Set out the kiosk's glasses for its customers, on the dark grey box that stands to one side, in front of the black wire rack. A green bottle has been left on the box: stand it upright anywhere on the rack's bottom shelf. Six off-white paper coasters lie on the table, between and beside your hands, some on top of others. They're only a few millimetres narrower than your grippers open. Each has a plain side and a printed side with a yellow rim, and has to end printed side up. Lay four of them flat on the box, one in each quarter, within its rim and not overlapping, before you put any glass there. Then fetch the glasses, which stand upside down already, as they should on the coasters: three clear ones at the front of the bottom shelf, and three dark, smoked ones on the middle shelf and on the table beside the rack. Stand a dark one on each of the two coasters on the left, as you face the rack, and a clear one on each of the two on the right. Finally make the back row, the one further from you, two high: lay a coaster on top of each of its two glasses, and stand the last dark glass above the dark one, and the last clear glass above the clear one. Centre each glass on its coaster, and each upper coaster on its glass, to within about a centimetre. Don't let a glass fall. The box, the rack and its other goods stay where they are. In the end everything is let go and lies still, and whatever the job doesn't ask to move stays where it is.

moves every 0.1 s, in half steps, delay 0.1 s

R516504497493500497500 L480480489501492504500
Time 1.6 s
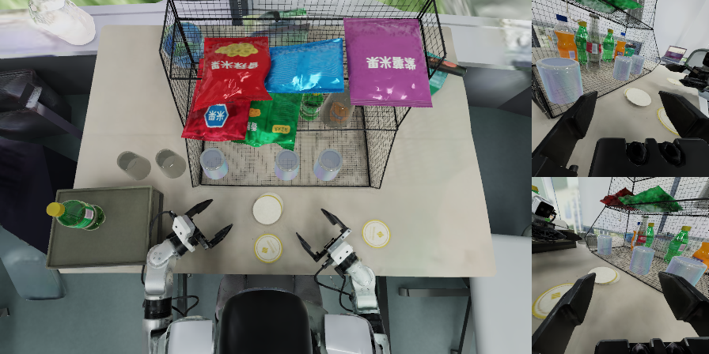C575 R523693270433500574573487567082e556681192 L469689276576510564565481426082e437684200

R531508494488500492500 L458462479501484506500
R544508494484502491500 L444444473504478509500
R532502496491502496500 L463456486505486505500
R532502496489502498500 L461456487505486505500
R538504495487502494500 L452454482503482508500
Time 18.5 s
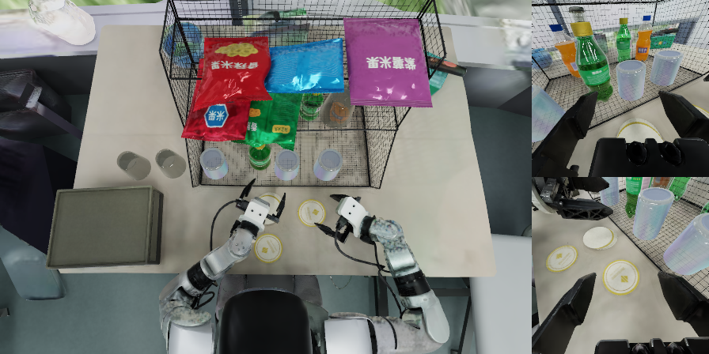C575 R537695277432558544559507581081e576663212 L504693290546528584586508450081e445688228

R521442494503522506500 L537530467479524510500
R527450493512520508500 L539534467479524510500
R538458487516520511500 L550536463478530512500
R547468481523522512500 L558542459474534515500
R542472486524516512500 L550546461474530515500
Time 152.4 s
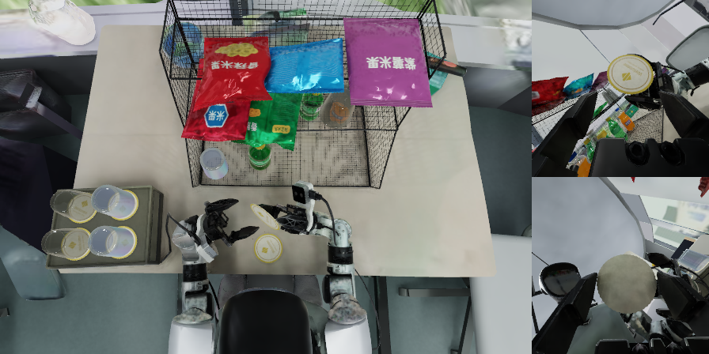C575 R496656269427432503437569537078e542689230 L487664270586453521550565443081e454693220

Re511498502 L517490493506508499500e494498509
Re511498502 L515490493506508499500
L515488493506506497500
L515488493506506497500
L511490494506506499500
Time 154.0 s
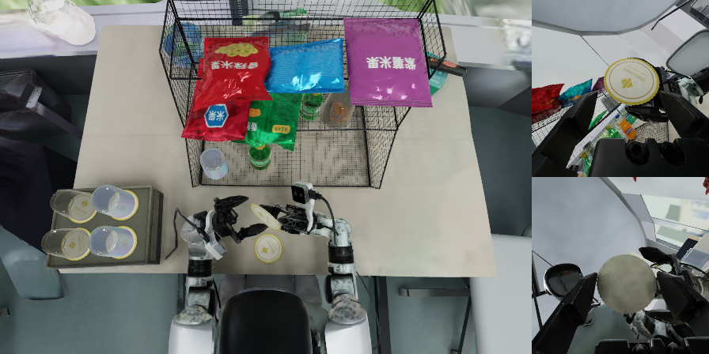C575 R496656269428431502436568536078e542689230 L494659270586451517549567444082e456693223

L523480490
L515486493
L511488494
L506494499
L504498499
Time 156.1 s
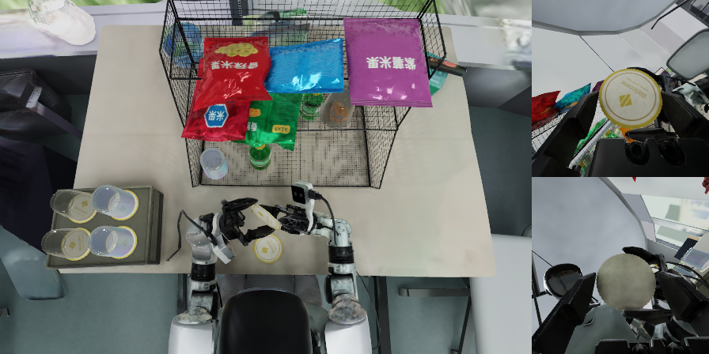C575 R496656269428431502436568536082e544689231 L497656269586452518549567445078e457693221

R516510511 L490496488
R536512528504510491500e537482516 L462494491492492501490
R551508544507518482500e550476519 L437494499484486503490
R539502534506516487500 L448492503486488501490
R534490530506520489500 L448490517484484499490
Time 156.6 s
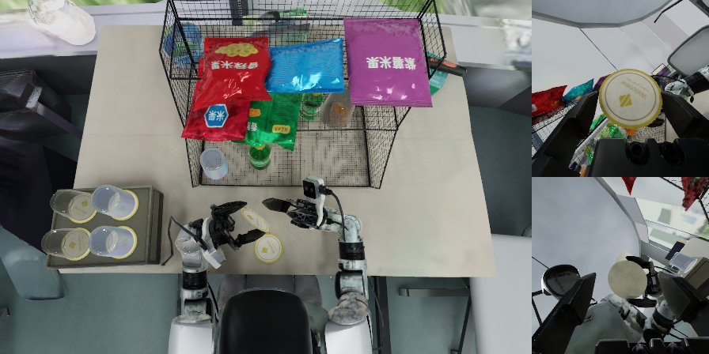C575 R503659274422437506445572541082e549686232 L489656267586455526551564443078e452693216

R539484534509526482500 L440492529478478500490
R546478541512534476500 L428494539470472501490
R546474541514534477500 L426490542470470501490
R546472539516534477500 L427490544470470501490
R546474539514534475500 L427492544470468501490
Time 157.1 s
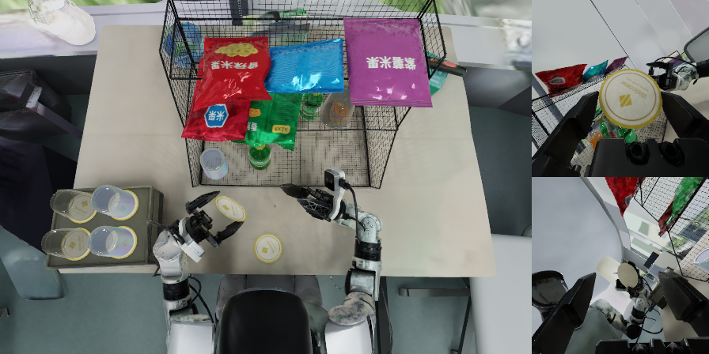C575 R511657283415453523472578557082e555683233 L475655275578466552562553441078e443689213

R543474537514534475500 L424492542469468499490
R541474535516534475500 L422492540468468502490
R539474534516534475500 L422490538467470500490
R538476532515534473500 L419490537467470500490
R538476528517534472500 L417488533469468499490
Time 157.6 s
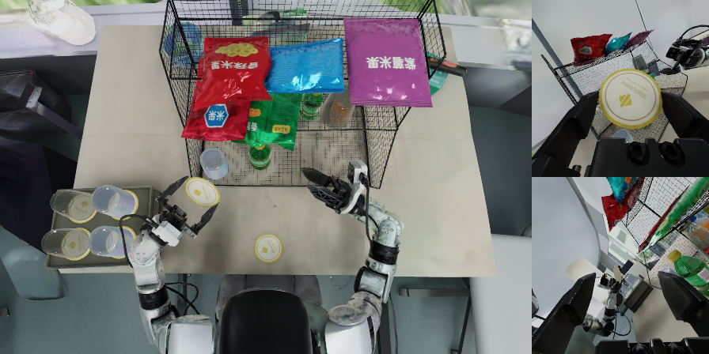C575 R518656290414468539501576565082e559680233 L461653283567481572572541444078e435684212

R535478526517534472500 L416484529469468499490
R533482525517534471500 L413482526469468497490
R533488525515536469500 L413480524469468497490
R534488522514536467500 L411476522471468495490
R534488522515536469500 L408472519471466495490
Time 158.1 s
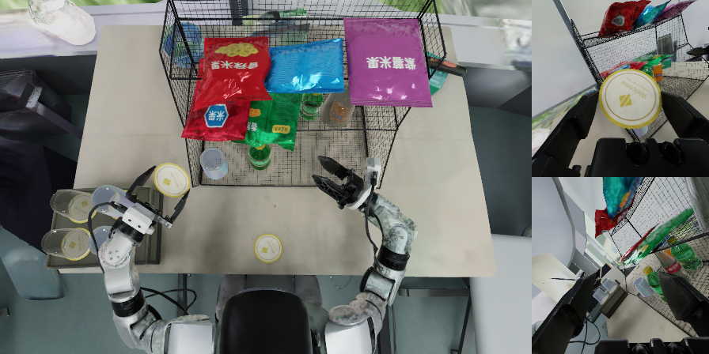C575 R524653295419481556533565569082e562679232 L445651289550502587583529452078e426675213

R534488522515536469500 L407472517471466495490
R533490525515536469500 L407472515471466495490
R533490525514536467500 L404478511470466493490
R533492527514536467500 L402482507470466493490
R533492527513536469500 L399490502474466492490
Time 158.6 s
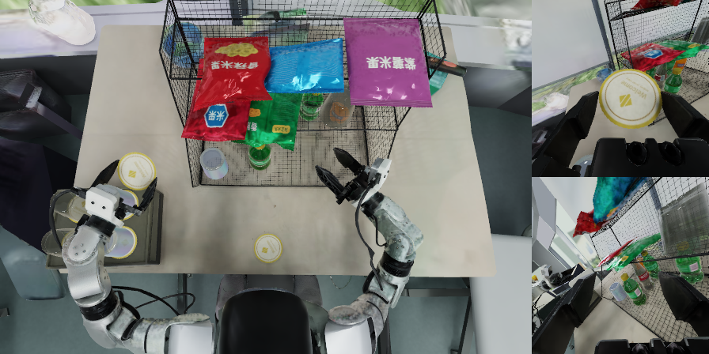C575 R529653300432493573562548562082e563678231 L427648292530524592592517466078e420663215

R531494527513536471500 L400494498476466492490
R522494518510526478500 L428494497485476495490
R520494519509524480500 L429502490487476496490
R522498520509526480500 L424512485487476496490
R520494521511524482500 L424510483487474498490
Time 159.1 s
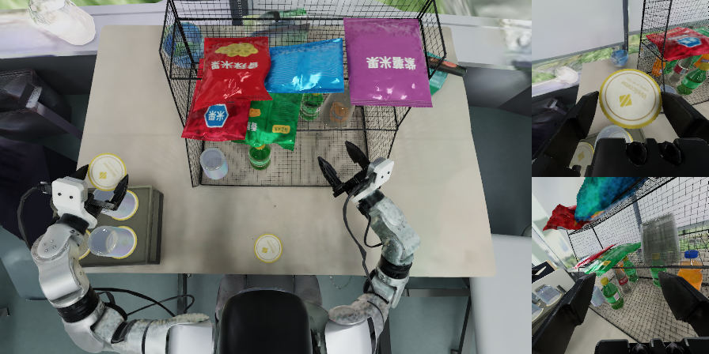C575 R533654305448499585581531550082e563678231 L411652291514540591598507482078e418655215

R520494521511524482500 L422512482489474498490
R520496523511526480500 L421518478489474498490
R520494523511526480500 L418520476489474498490
R520494523511526480500 L418518476492474499490
R520494523511526480500 L418518476490474500490
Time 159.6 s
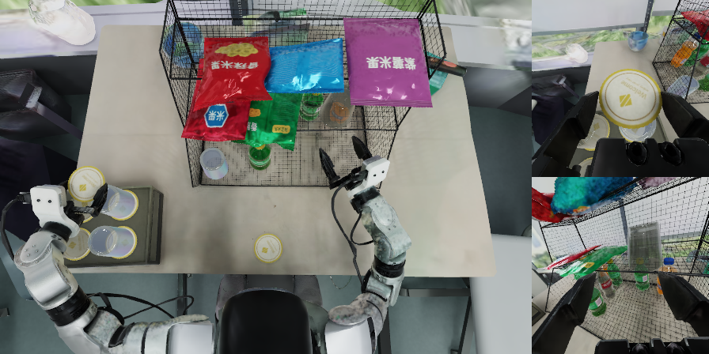C575 R536655309461501592591519538082e562679232 L397658287502548587600502497078e417653214

R520492521511526480500 L423518477490476500490
R517490515508518486500 L444508484494482501490
R515490514508516488500 L453506486496486501490
R514492512506514489500 L457500489496488503490
R516492511506514489500 L457500487496486501490
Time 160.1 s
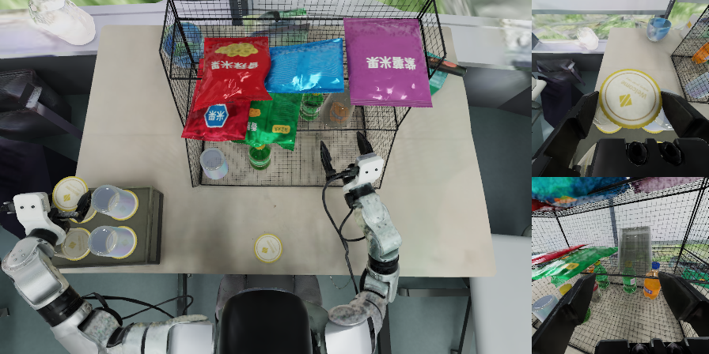C575 R537656313472501596596508527082e561679233 L386665283493556583600500509078e417652215

R516490509506514491500 L464498490496488503490
R514488508507512493500 L468496492498490502490
R514488508507510495500 L472492493499492504490
R511488506507508495500 L474490492499492504490
R511488506507508495500 L477488494499494504490
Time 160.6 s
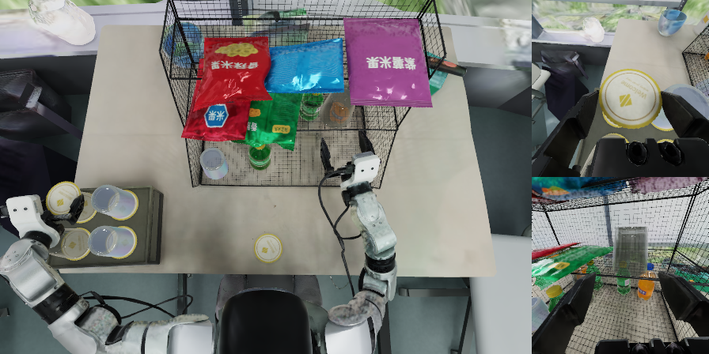C575 R538656314478500597597503522082e560679234 L382668281489559580599499514078e417650216

R514490508505510495500 L477488494501494504490
R514490508505510495500 L477490494501494504490
R513490506503508495500 L481486495501494504490
R513490504504506497500 L485482497503496504490
R511490502 L489480498503496506490
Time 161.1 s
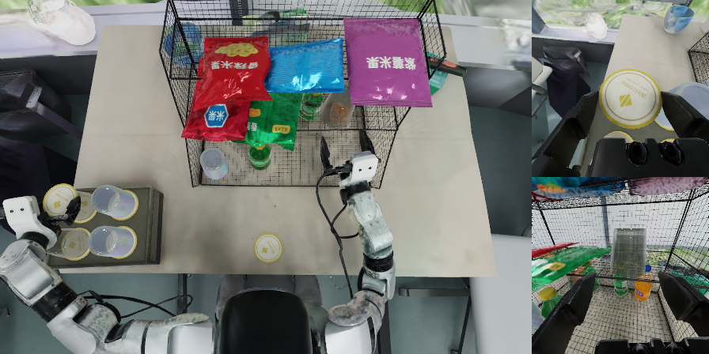C575 R539656315480499598598500520082e560679234 L379669281488560579599498517078e417649217

R511492502 L489480498503498506490
R511490502 L492480499503498506490
R509492503 L489482498
R508494501 L494484499
R506496501 L496490501
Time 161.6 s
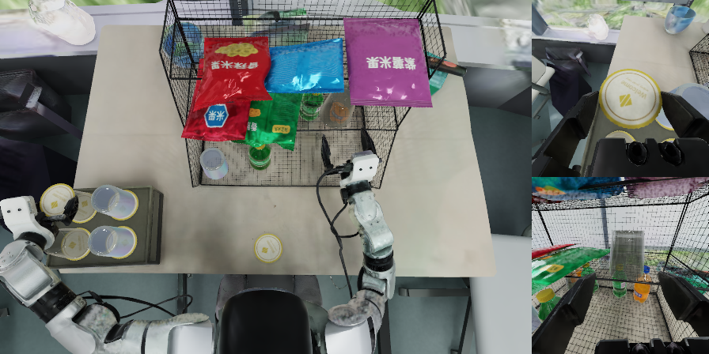C575 R539655315482499598598500518082e560679235 L379667280486560579599500517078e417649217

R502496500 L498494500
hold
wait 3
L500510500
L500522500
L500524500
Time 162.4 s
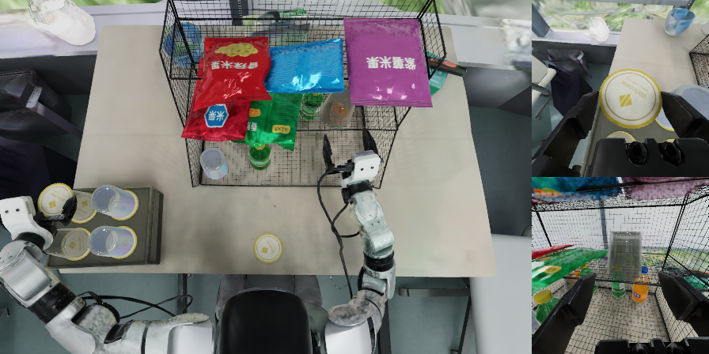C575 R540655315482498598598500518082e560679235 L378668281486559580599501517078e417649217

L502522498
L500512500
L500506500
L500504500500498498514
L500504500500498498505
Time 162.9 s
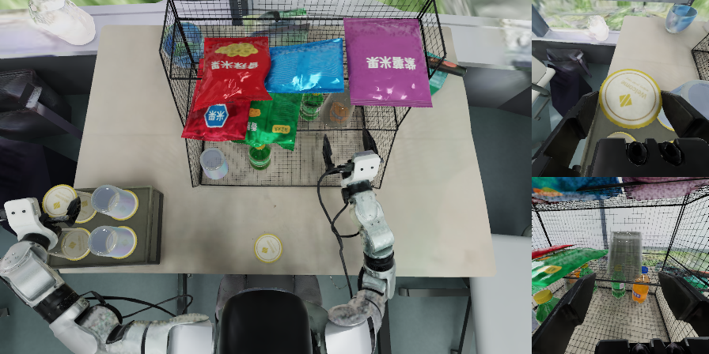C575 R540655315482498598598499518082e560679235 L378670280486559579599501517080e417651216

L500504500
L502504500
L502504500
hold
hold
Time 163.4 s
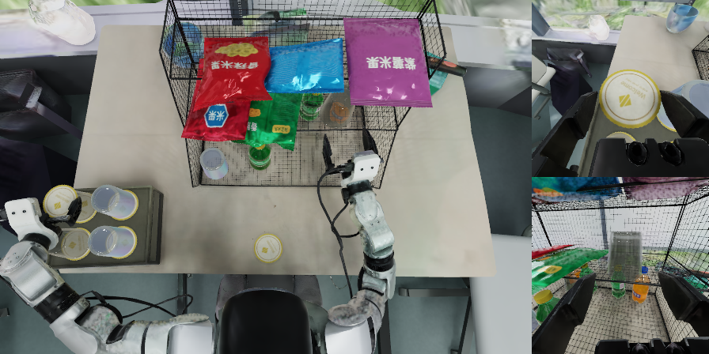C575 R540655315482498598598499518082e560679235 L379670280486559579598500518081e417651216

hold
L500482500511500502500
L500462500519500503500
L500450502523502504500
L501448506523502504500
L531462505514514499500
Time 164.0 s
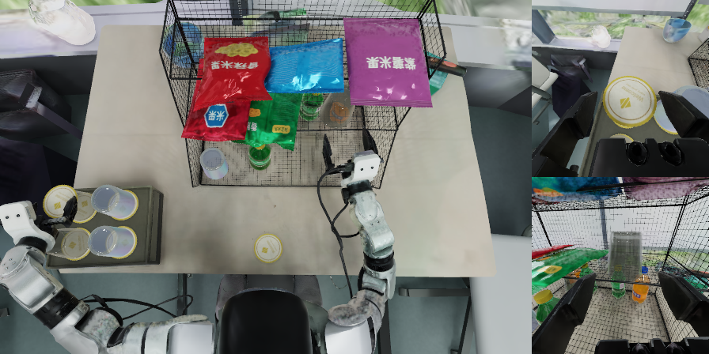C575 R540655315482498598598499518082e560679235 L378665280484550585598500518081e417652214

L564470505508524497500
L578478504503530493500
L584476505504532491500
L586478503503532491500
L584480501501532492500
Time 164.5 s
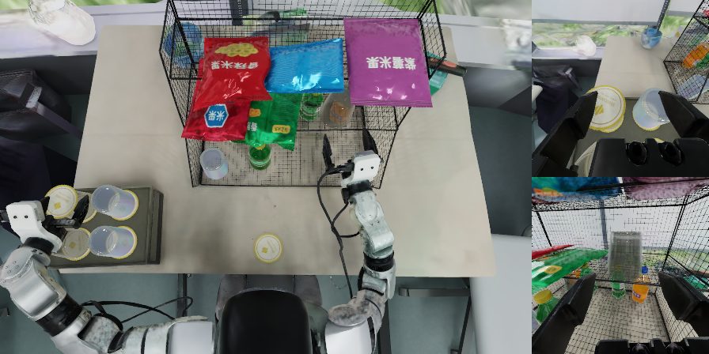C575 R540655315482498598598499518082e560679235 L393660281503548588600496499081e417653211

L585484499501534492500
L587488499501534492500
L579488498501532494500
L576498494499534494500
L579504490497536494500
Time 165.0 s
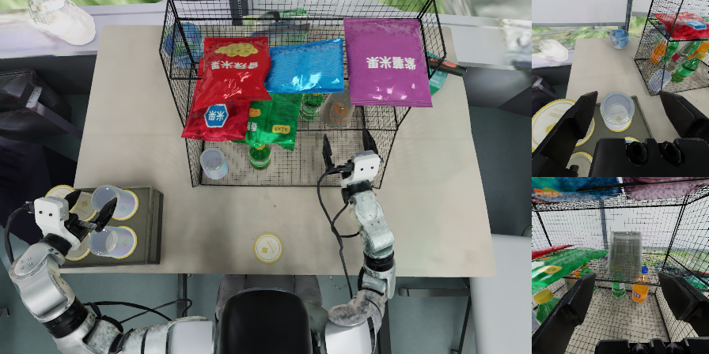C575 R540655315482498598598499518082e560679235 L410657281526548584596491475081e417654210

L568506492497532496500
L569514488497534496500
L572520485496536499500
L559516487498530498500
L561520487498532500500
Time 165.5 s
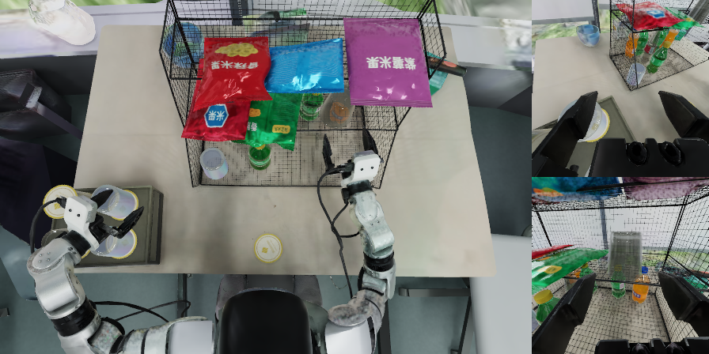C575 R540655315482498598598499518082e560679235 L425660278547549573587490451081e418655209

L566526484498536500500
L554522486498530500500
L556522484496532501500
L564528482496536501500
L554522484498530498500
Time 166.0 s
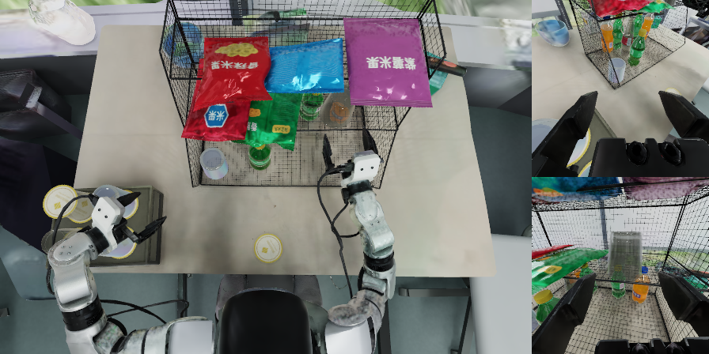C575 R540655315482498598598499518082e560679235 L437665275562552559573489432081e418657209

L556522484498532498500
L564524482498536500500
L556522486498532500500
L556526482498528500500
L561532479498528500500
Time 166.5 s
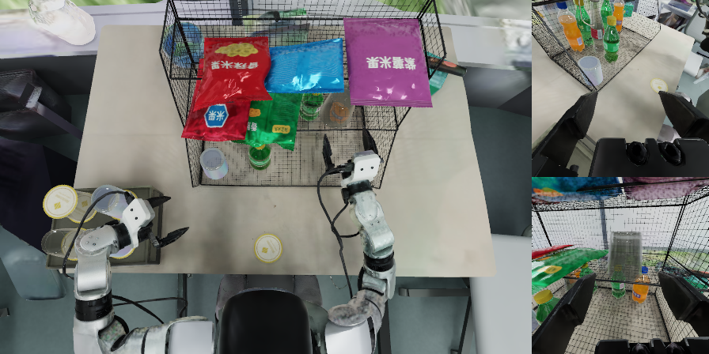C575 R540655315482498598598499518082e560679235 L449671272573554542556488418081e418658211

L569536477500532502500
L567540478502528502500
L565546476502524502500
L564550474504520501500
L547536481504514501500
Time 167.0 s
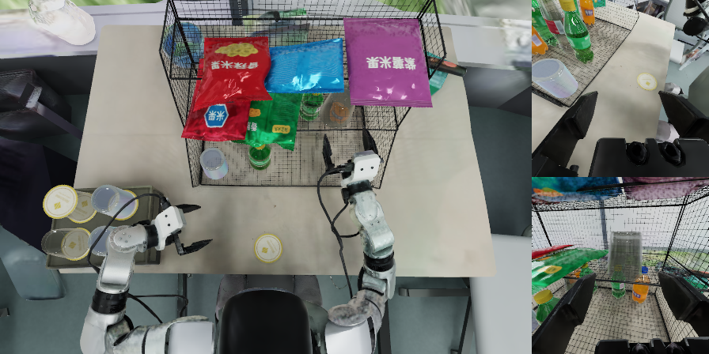C575 R540655315482498598598499518082e560679235 L464680266580555526538488408081e419662211

L545536482505512503500
L549544479505512503500
L558552473507514503500
L545540480507510503500
L545540480507510503500
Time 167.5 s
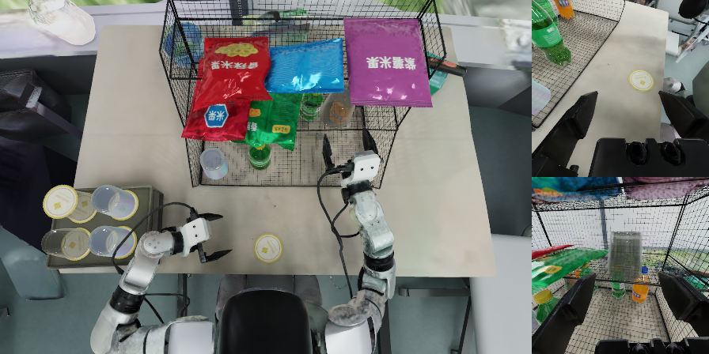C575 R540655315482498598598499518082e560679235 L474689261580556521530492405081e421667211

L549546477505510503500
L556552474507512503500
L547540477504510501500
L541534478504510501500
L537530481504510501500
